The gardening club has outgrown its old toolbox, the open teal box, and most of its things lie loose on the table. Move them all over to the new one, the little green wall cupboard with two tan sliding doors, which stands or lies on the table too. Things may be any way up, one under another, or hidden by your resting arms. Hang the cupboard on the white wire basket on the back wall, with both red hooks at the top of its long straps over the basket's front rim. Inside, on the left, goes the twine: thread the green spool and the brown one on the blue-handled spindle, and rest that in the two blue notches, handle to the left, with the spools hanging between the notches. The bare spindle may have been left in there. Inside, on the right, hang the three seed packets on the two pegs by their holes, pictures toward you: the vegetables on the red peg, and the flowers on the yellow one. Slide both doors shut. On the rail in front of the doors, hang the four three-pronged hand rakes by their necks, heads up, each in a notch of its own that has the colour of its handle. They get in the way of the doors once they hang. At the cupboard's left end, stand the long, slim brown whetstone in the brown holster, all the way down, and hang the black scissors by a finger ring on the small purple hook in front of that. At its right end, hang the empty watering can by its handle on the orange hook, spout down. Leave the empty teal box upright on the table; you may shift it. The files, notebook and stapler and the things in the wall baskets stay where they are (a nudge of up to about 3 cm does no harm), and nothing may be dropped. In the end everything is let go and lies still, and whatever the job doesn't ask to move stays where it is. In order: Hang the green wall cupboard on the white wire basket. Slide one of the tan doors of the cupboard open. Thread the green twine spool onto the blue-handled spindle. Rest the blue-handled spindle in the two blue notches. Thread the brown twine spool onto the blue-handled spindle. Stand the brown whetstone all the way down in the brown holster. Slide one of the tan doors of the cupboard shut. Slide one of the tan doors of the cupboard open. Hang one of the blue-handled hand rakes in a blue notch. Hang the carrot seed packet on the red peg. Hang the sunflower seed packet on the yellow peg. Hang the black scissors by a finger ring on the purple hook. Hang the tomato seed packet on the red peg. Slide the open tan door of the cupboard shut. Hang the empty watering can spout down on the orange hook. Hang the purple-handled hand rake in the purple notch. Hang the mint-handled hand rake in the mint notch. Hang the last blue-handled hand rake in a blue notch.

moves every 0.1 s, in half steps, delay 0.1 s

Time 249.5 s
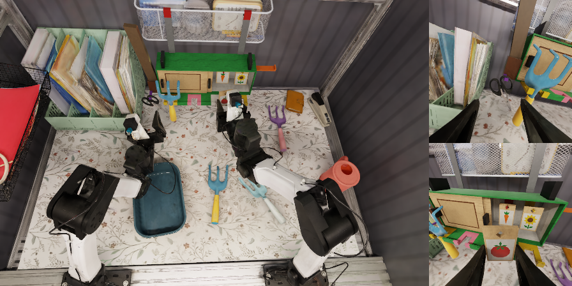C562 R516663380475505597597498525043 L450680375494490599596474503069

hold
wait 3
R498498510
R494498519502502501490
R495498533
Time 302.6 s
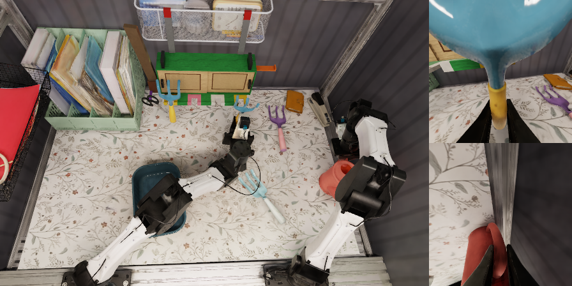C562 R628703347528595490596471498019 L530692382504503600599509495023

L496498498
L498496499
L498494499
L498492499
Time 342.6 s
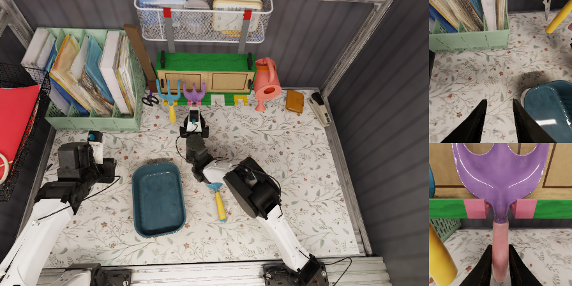C562 R490694390498496600600501502023 L422689334504577564600500494044

R500496500
hold
hold
hold
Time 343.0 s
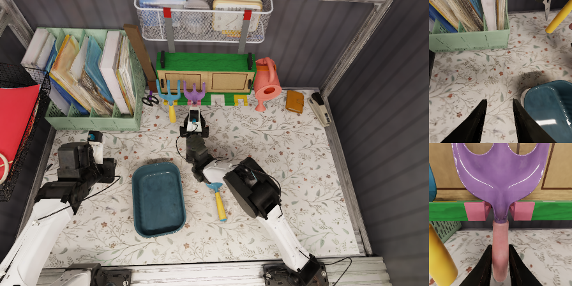C562 R490693390498496600600501502023 L422689334504577564600500494044

R499498497498500499524
R499500497498500499524
R499500497498500499520
R499500497
R497500486
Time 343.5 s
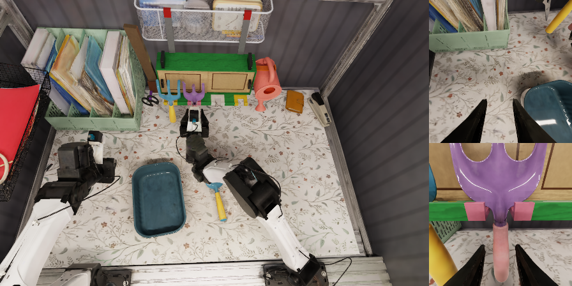C562 R490693390498496600600501502046 L422689334504577564600500494044

R498500473
R500500454
R496490438
R493472428505500504500
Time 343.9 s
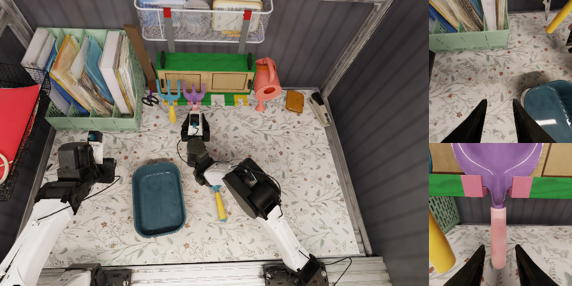C562 R491698386498499600600498502046 L422689334504577564600500494044

R496460427508500508500
R522462431497500503500
R548472436484500498500
R554476449480500496500
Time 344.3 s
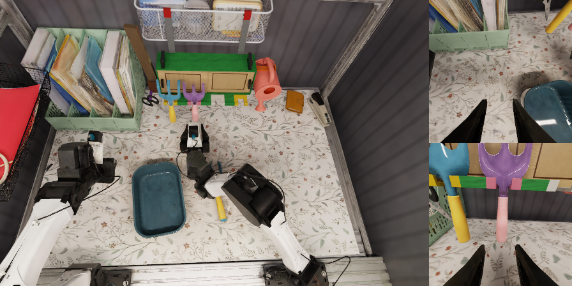C562 R491698375495502600600496505046 L422689334504577564600500494044

R555482451474500494500
R555502447467496491500
R549520449466496488500
R552524448464494487500
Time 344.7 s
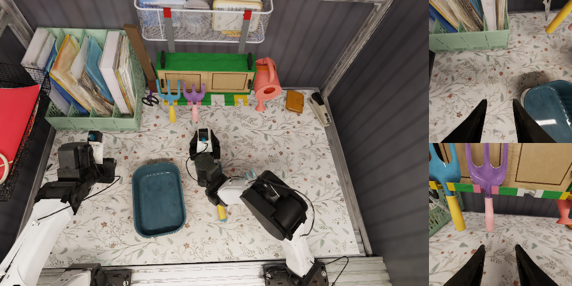C562 R500693366495513599600494506046 L422689334504577564600500494044

R554528442461492484500
R549532445463492485500
R552528442463492485500
R554530438459492483500
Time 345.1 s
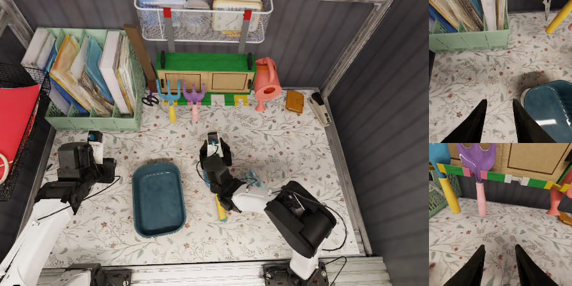C562 R508694358492529596599489511046 L422689334504577564600500494044

R552534442461494484500
R557532437461494484500
R559538431458492482500
R558540433459492483500
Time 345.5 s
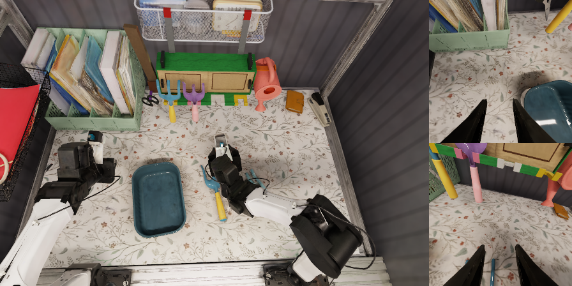C562 R515694352491541591598486516046 L422689334504577564600500494044

R559536431458492482500
R561538426456492482500
R557540431458494480500
R564540425456494480500
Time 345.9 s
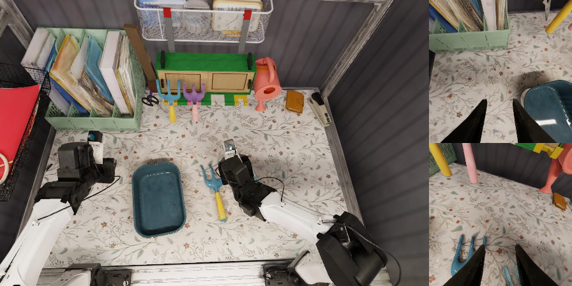C562 R524696342491558581596482523046 L422689334504577564600500494044

R566542419455492479500
R562538424458492480500
R565536421456490480500
R567536417455490477500
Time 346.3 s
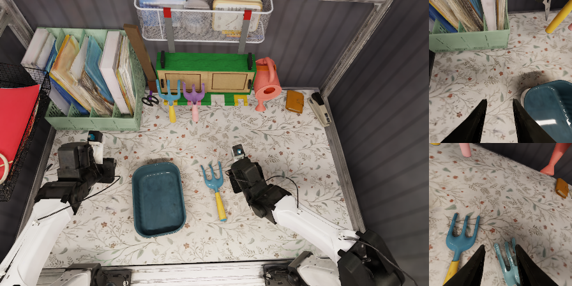C562 R532698334494571570594480528046 L422689334504577564600500494044

R563534422459490479500
R562532418457490478500
R567532413455488479500
R562530420458490480500
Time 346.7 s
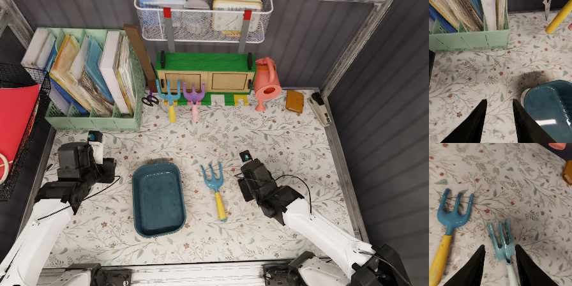C562 R541701325497582557591479535046 L422689334504577564600500494044

R562524418456488480500
R560524419458488480500
R558522422458488480500
R542514440469492487500
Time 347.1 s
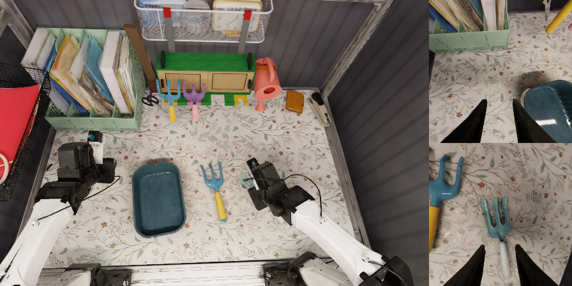C562 R550704316502591542588479541046 L422689334504577564600500494044

R534510445472492488500
R529506451476492490500
R530504454478492491500
R528502458480494492500
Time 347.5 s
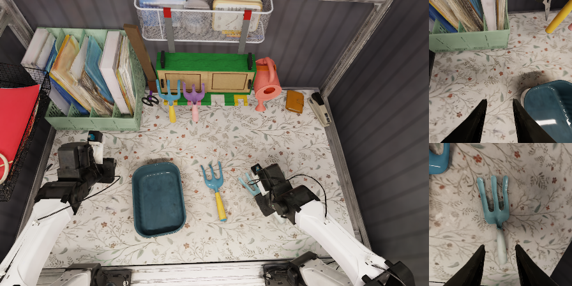C562 R555705311505595532586479546046 L422689334504577564600500494044

R524502462482494492500
R521502465483494493500
R520502467483496493500
R520500467483496493500
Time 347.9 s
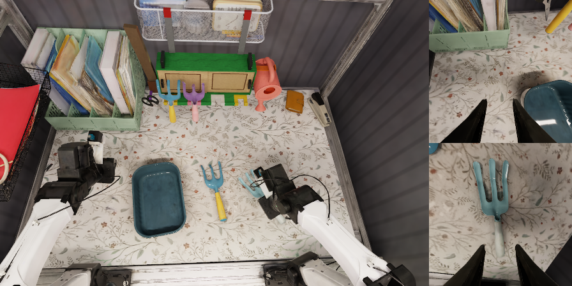C562 R558706308507596527585480548046 L422689334504577564600500494044

R520500467483496493500
R516500472487496495500
R509498478491496496500
R506496481493498497500
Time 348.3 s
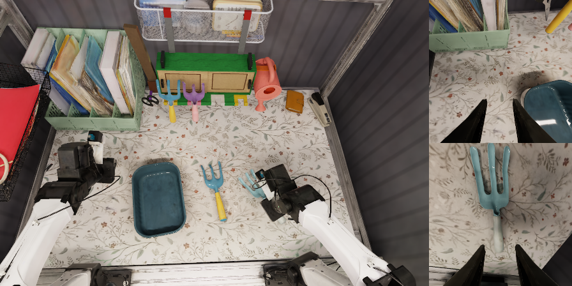C562 R560706306509597523584480550046 L422689334504577564600500494044

R506498481493498497500
R506498481493498497500
R507498483493498497500
R506498485494500498500
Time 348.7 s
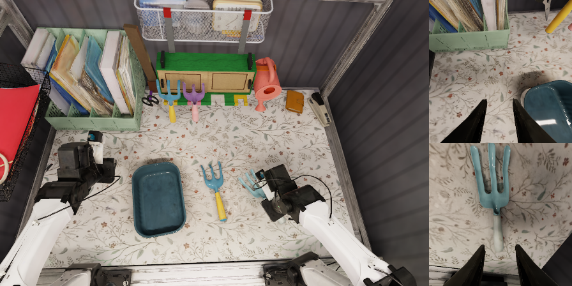C562 R560706305509597523584480551046 L422689334504577564600500494044

R504498491
R502498496
hold
hold
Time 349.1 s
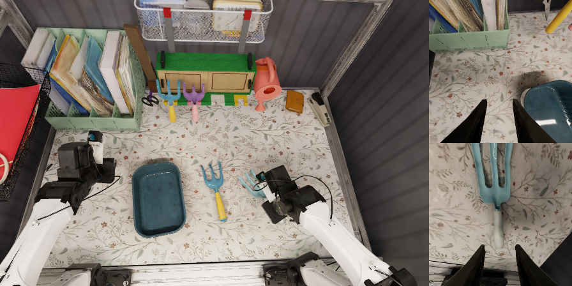C562 R561706303510597520584480551046 L422689334504577564600500494044

R498498504
R498498504
R498498504
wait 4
R505526498494498500500
R508546497487498499500
R510562496484496498500
R510568491482496497500
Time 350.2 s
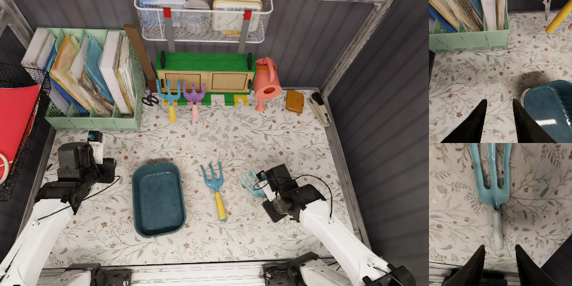C562 R561708304510598519584482551046 L422689334504577564600500494044

R508560490484494498500
R504548495488496497500
R505542493488496497500
R504538491488496497500
